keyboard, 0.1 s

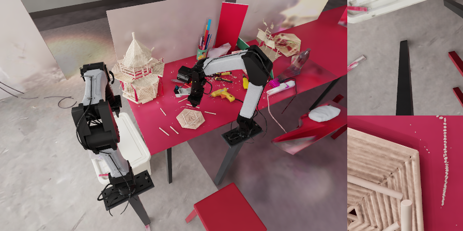R 110 768 686, -2 100 1, 34 0 94, 4. L -269 660 527, 0 100 -1, 97 0 24, 32. Camera 836, 0 78 62, 100 0 0

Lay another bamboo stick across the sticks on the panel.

R> a1 f5 s4 q2 x4
